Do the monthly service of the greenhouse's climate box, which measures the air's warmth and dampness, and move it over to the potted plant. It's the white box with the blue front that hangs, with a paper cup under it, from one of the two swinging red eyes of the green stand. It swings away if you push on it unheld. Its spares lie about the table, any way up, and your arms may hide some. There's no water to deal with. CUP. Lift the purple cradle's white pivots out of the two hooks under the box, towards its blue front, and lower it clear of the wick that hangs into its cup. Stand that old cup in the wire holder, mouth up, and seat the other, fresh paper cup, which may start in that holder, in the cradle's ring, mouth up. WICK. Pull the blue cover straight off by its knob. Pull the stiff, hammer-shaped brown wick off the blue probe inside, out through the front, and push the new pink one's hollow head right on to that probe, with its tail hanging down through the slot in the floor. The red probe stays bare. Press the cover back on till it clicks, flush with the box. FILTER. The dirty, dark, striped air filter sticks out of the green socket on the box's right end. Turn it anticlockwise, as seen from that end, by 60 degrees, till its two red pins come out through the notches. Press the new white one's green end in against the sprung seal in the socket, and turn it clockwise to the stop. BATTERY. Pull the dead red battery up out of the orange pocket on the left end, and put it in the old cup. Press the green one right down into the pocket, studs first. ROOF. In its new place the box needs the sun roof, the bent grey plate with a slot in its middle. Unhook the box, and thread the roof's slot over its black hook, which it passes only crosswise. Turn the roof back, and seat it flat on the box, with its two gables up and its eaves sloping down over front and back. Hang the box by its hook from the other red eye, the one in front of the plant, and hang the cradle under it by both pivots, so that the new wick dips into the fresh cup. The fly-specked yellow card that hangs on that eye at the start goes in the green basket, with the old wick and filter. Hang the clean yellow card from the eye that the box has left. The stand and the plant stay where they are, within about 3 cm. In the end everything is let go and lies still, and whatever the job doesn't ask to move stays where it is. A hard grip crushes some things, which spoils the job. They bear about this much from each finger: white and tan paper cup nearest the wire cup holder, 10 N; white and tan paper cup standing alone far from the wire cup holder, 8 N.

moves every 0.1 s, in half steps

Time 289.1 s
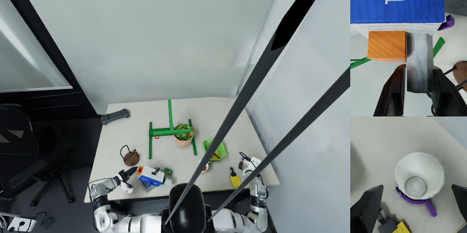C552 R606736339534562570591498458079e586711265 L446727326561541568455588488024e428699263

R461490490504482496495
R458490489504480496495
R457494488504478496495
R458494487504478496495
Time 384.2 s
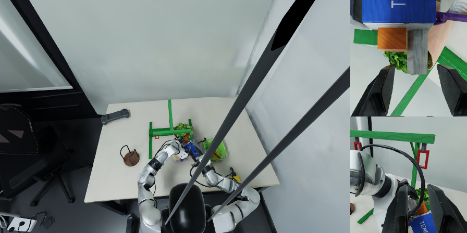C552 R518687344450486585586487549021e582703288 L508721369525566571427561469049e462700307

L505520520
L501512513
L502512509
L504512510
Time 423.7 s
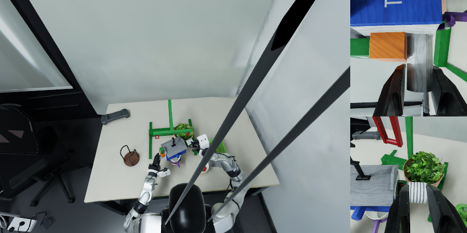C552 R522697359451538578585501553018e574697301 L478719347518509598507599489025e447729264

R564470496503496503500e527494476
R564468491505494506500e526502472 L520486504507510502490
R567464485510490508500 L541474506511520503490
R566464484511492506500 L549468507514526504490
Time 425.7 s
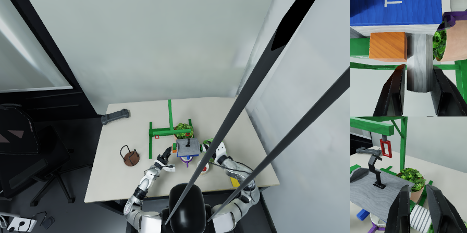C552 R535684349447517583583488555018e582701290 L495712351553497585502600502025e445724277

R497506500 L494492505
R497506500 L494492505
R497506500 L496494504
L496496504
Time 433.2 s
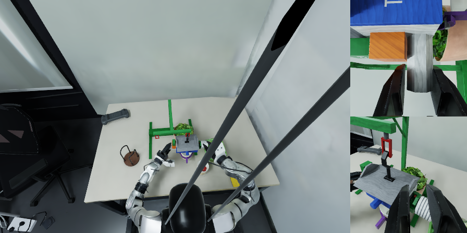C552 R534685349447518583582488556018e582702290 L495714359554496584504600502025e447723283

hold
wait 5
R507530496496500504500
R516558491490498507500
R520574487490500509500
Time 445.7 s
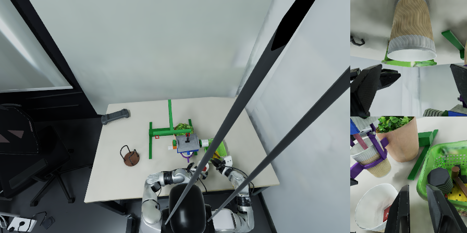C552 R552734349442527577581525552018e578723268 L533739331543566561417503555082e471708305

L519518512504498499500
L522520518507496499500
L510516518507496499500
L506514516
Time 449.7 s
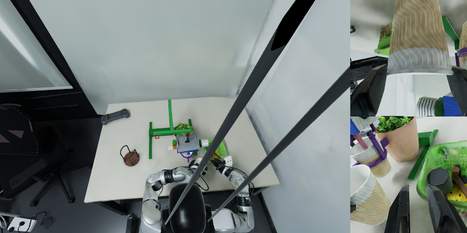C552 R552734349442527577581525552018e578723268 L532733334540562567413503550067e471707306

L453470478498488491500
L451474479498486491500
L447478480496486493500
L446482482495486494500
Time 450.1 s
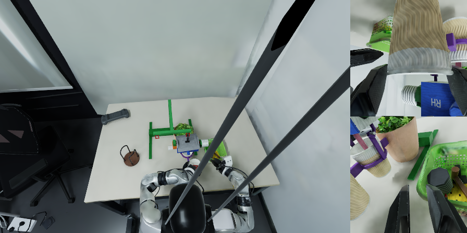C552 R552734349442527577581525552018e578723268 L523728331537561570410506542067e464708304

L444484483493484495500
L444488483490484495500e452480492
L443490484490484495500e449474492
L441494486490484498500
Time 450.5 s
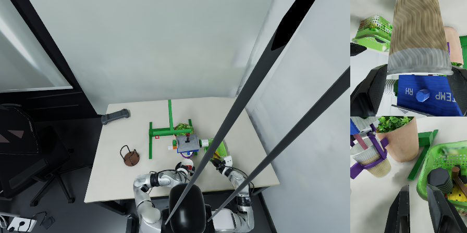C552 R552734349442527577581525552018e578723268 L513725329531563572406509532067e456705302

L447496483490486498500
L441496489490482498500
L431494492492478497500e445468475
L425492495492476497500e439458469
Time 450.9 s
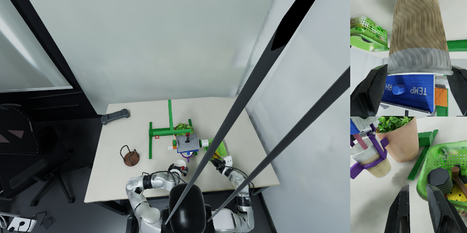C552 R552734349442527577581525552018e578723268 L502723328523565573403510521067e448702299

L419490497492472497500
L425490498490474495500
L428486503493472495500
L426482510496472498500
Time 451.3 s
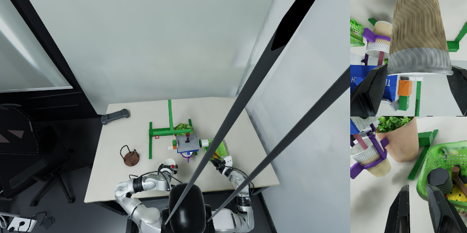C552 R552734349442527577581525552018e578723268 L489721328511567573401511504067e438695292

L426480513497470497500e467456457
L424480515499470499500e468454456
L424480517499466499500
L425484519497468497500
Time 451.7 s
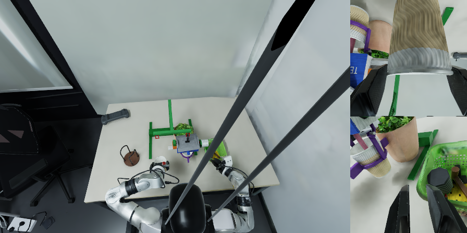C552 R552734349442527577581525552018e578723268 L477717331498566575401511488067e433689285

L425478522500468497500
L422474524501466499500
L422476524500466500500
L427478523500468500500
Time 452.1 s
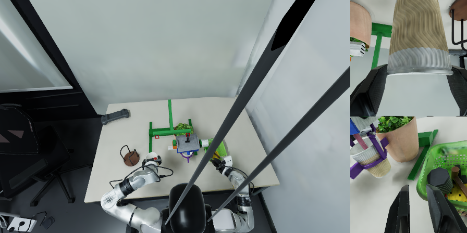C552 R552734349442527577581525552018e578723268 L466712335485565574405511471067e432685281

L422482522499464501500
L417484521499462501500e499482490
L427486518499466501500e500482492
L423494519494464503500
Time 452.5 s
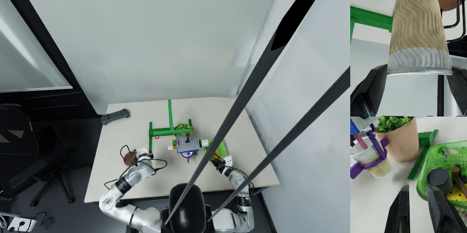C552 R552734349442527577581525552018e578723268 L455709339470564571412510454067e432683279

L420500521491460502500
L433500518494466503500
L430498521494464505500
L424496526494460508500
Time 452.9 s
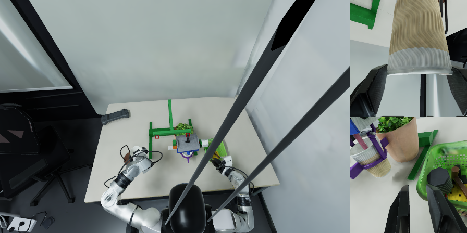C552 R552734349442527577581525552018e578723268 L445708343457566561422506438067e433682283

L415496537492454510500
L415498537492452510500e528486542
L437500522495464507500e520484528
L441506518497466506500
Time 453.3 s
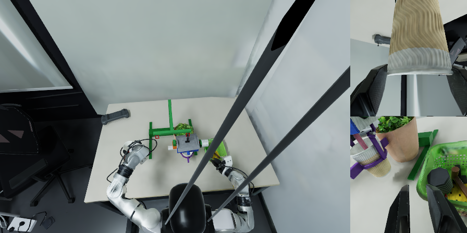C552 R552734349442527577581525552018e578723268 L436707350443565550435502424067e437681289

L448510520497468503500
L452502524500468503500
L460500515500476503500
L467502511500480503500
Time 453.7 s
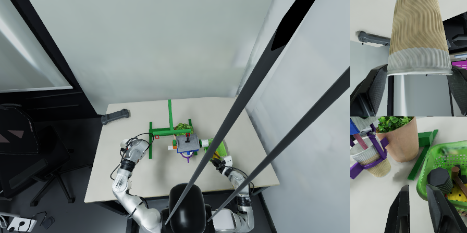C552 R552734349442527577581525552018e578723268 L430709354435565539448500415067e441681295

L471502510503480503500
L475502511503482503500
L474500510504482502500e518486514
L475498509503484500500e521484514
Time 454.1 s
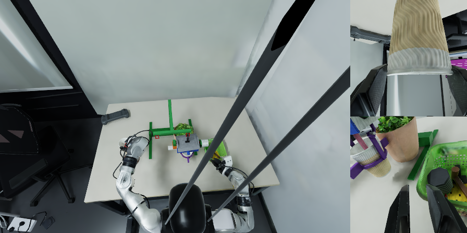C552 R552734349442527577581525552018e578723268 L428709357431564535455500411067e445681298

L476504506501482499500
L476510506500484500500
L481502503503488500500
L483496499501492501500
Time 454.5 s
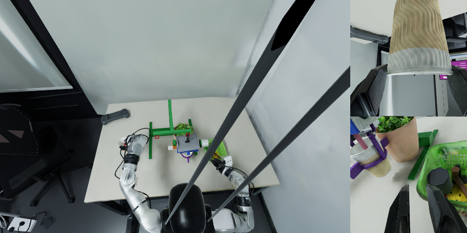C552 R552734349442527577581525552018e578723268 L426711359430565531460501408067e448680300

L487494498
L489494497
L492494497
L492494497
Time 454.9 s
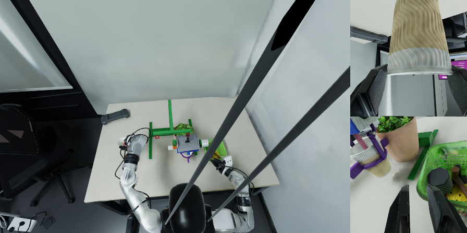C552 R552734349442527577581525552018e578723268 L426710359430564531461501408067e448680300

L492496497
L493496498
L493498498
L496498498
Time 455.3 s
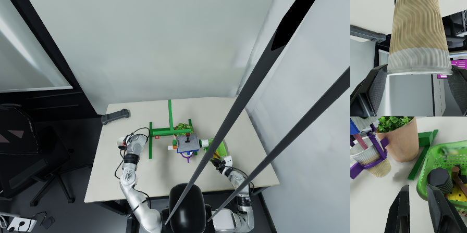C552 R552734349442527577581525552018e578723268 L424710359429564530462501407067e448680300

hold
hold
L497520497500498497500
L496540493502496496500
L497556494
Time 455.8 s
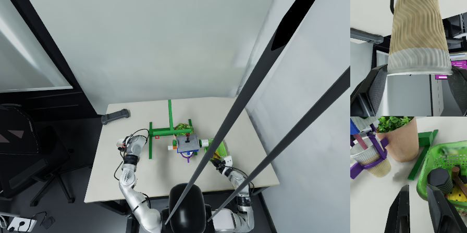C552 R552734349442527577581525552018e578723268 L423714357429564528464501407067e447682300

L504560499
L507560505
L503560503
L503560503
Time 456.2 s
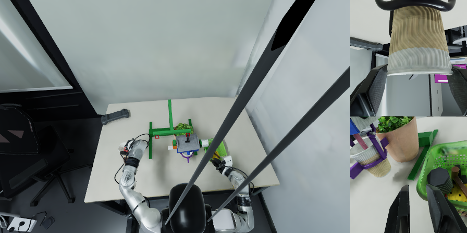C552 R552734349442527577581525552018e578723268 L423723357429565528464502407067e446687299

L504554502
L506538503
L503532503
L501530501
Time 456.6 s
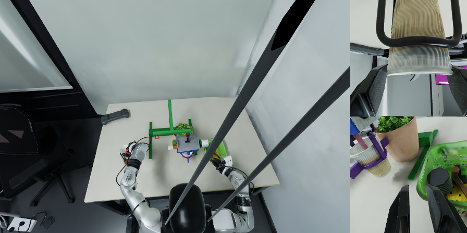C552 R552734349442527577581525552018e578723268 L424731358430565529463502407067e446690300

L501530499
L499520499
L500518500
L499520499
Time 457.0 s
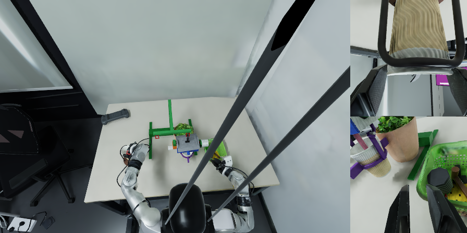C552 R552734349442527577581525552018e578723268 L424734358430565530463503407067e447692300

L499522499
L497522497
L500526497
L500524494
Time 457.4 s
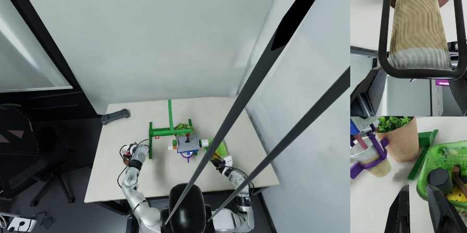C552 R552734349442527577581525552018e578723268 L424737358429564530463503407067e447693300

L500518494
L500508497
L501506499
L501506499
L501506499
L500504497
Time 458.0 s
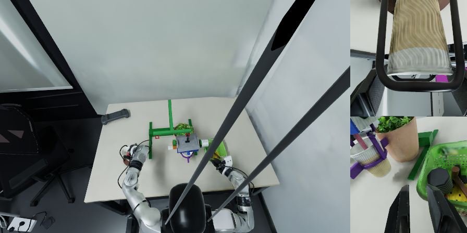C552 R552734349442527577581525552018e578723268 L424738358430565529464502407067e447694300

hold
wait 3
L494500503
L491500505
L493500504
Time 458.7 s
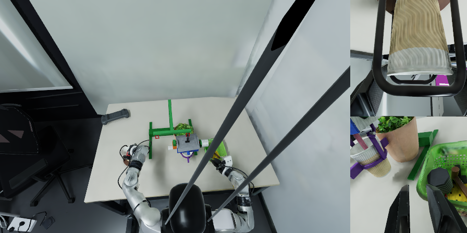C552 R552734349442527577581525552018e578723268 L423739358429565529464502407067e447694300

L497498503
L500496503500500500516
L501498501500500500516
L503498503500500500510
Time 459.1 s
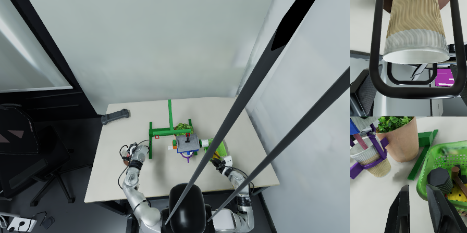C552 R552734349442527577581525552018e578723268 L423739358429565528464502407081e448694300

L503496503
hold
hold
hold
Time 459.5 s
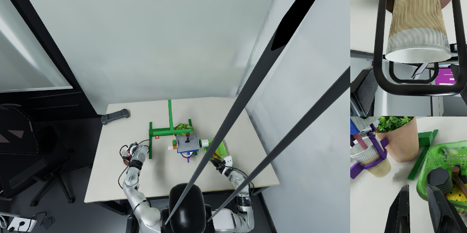C552 R552734349442527577581525552018e578722267 L423738358429565529464502407082e448694301

hold
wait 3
R519500488492508491540 L519482491
R539502478483516481540 L541464482
R553514466476520476536 L559450479
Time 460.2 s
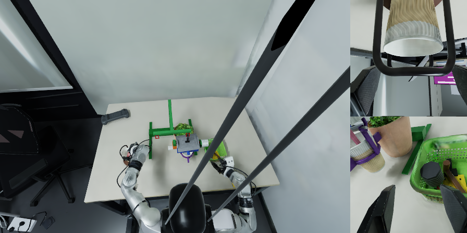C552 R556734346449536578586522546056e579721266 L426734356428564528465501406082e446692299

R556524463473520476517 L566450481
R559538458470520479506 L563450478
R562540458470518479500 L562450476
R541528471479512486500 L543466485
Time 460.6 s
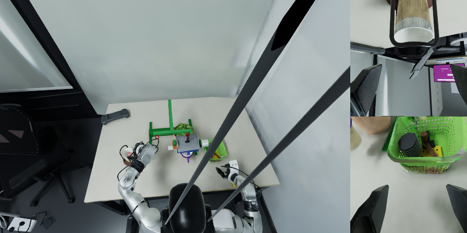C552 R566741339463555575593517533067e582717262 L436726352428564528464501407082e444688298

R544524468480514483500 L523484493e503476500
R552528462475516482500 L506496497e503478500
R544522468481512485500 L503504497
R544520468482512486500 L502510496
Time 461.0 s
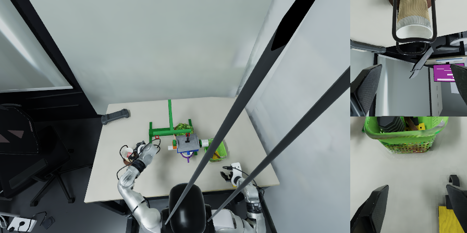C552 R573745334473567570596512525067e584714260 L437724352429564528464501407082e445685299

R548520467481512485500 L501504499
R550520466480514483500
R542518472482512486500 Le504482502
R538518476486510491500 Le504480502
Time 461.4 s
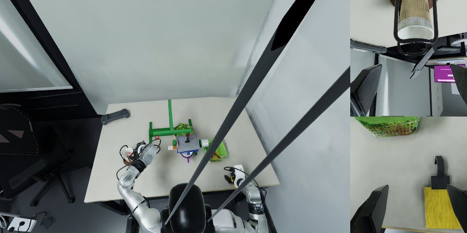C552 R580748329482575564598507519067e585712259 L438724352429564529464502407082e445685299

R535514479489508491500 L497504497
R532512482490508492500 L497506497
R528508486493508493500
R526510487493506493500
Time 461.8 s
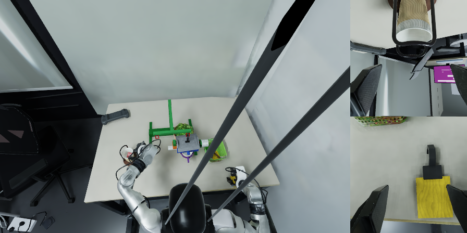C552 R583750326486579560598505517067e586711258 L438725351429565528464501407082e445683299

R526510487493506493500 Le507480502
R526510487493506493500 Le507478502
R522510488492506494500
R518508490493506495500 L501508499
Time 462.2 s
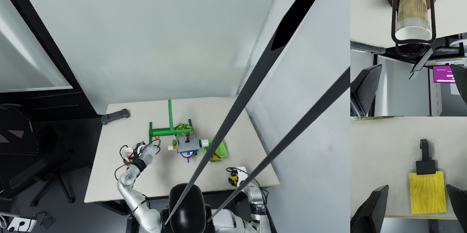C552 R585751325489581558599502515067e586710258 L437724351429565528465502406082e446681299

R513506491494504497500
R509504495
R507502496
R509502495
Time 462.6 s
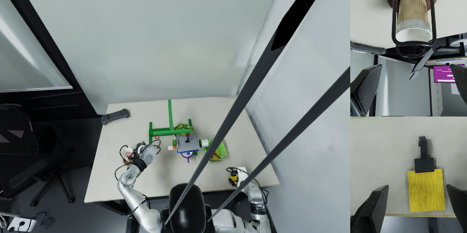C552 R586751324490581558599502514067e586710258 L438725352429565528464501407082e446681299

R509502495 L501496501
R507502496
R507500499
R504500499
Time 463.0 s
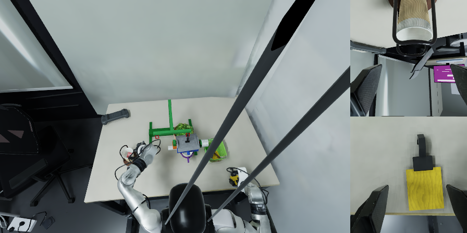C552 R586752324491582557599502514067e586710258 L438724352429564528464502407082e446681299

hold
hold
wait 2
R507514510500494500500
R510526518500490497500
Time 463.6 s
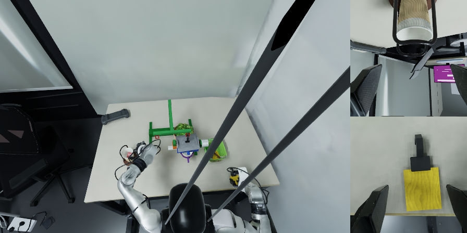C552 R588752325491582557599501515067e586709258 L438724352429564528464502407082e446681299

R513534520499490499500
R509530516499492499500
R506524513
R502520511
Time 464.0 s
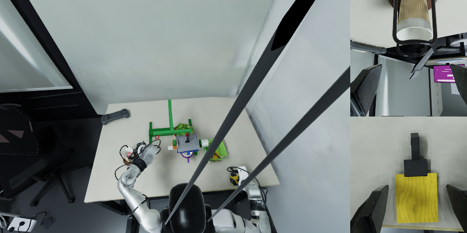C552 R589757327490582556598500518067e586709261 L438724352429564528464502407082e446681299

R499518511
R497518511
R495518510
R495518510
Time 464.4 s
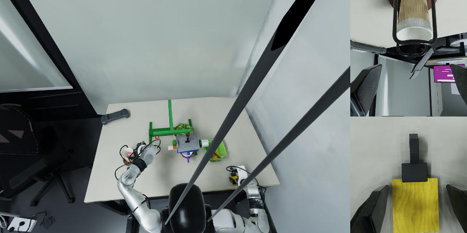C552 R590759329490582556598499519067e586710262 L438724352429564528464502407082e446681299

R495514507
R494512503
R494510497
R493510495
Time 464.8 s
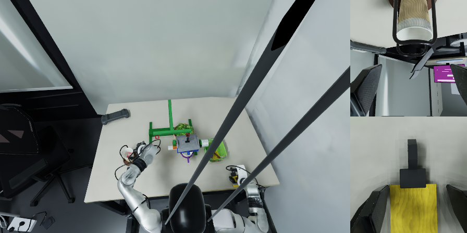C552 R590760331490581558598498519067e586711263 L438724352429564528464502407082e446681299

R493510495
R493510495497498503460
R495510494497498503460
R493510493496498504460
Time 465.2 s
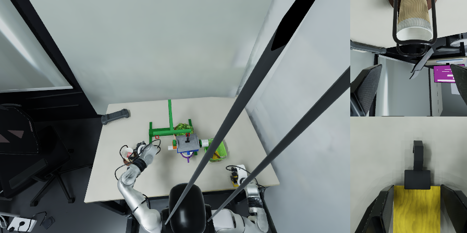C552 R590760331491581558598497519053e586711263 L438724352429564528464502407082e446681299

R493510493496500504460
R495508491496500504460
R495508491496500504460
R495508491
R495510491
R495508491
R495508491
R495508491
R495508491
R495508491
R495508491
R483476491497498503490
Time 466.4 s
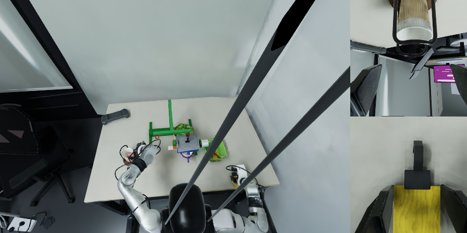C552 R590759331490581558598498519053e586711264 L438724352429564528464502407082e446681299

R474442492494496503490
R446444497499492501490
R430458512504488499490
R412482510504486502490
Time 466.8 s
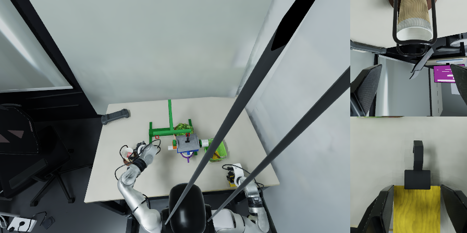C552 R581754330486583555597500523053e586710264 L438724352429564528464502407082e446681299

R439488507503490500490
R436494501500490500490
R430494504501488499490
R411496505503484500490
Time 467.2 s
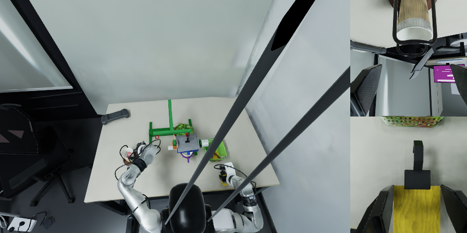C552 R569753331483582554596501529053e583715268 L438724352429564528464502407082e446681299

R438498500501488499490
R438498500500488500490e492508521
R432496502501488499490e490506528
R406494504501484501490
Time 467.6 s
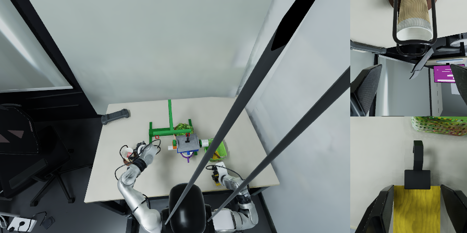C552 R558753331481582553594499534053e580718272 L438724352429564528464502407082e446681299

R431496501501490501490
R431498498499488501490
R429498499500488500490e490498531
R408498502500484503490e487496539
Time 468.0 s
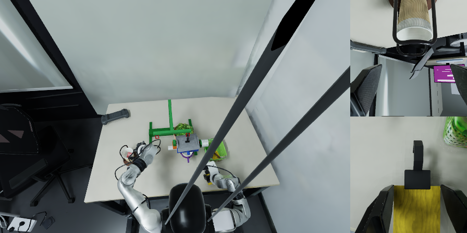C552 R546753332478582552591499541053e575722278 L438724352429564528464502407082e446681299

R436500498499490501490
R428500498498490504490
R424498499500488503490
R406498501500484503490e465504545
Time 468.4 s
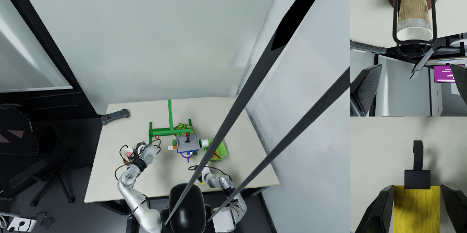C552 R533753333474582551589499546053e572722283 L438724352429564528464502407082e446681299

R436500498499490501490e480496532
R436502498499490501490
R426500499500490503490
R409496501500486503490
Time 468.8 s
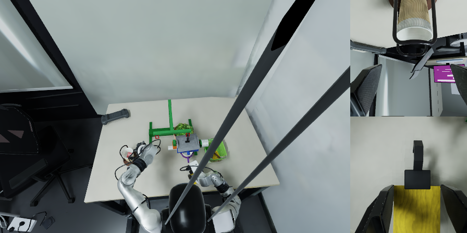C552 R521753333471582549585500552053e566723289 L438724352429564528464502407082e446681299

R438498500500490500490
R438498500500490500490
R429498502500490500490
R411496503501488501490
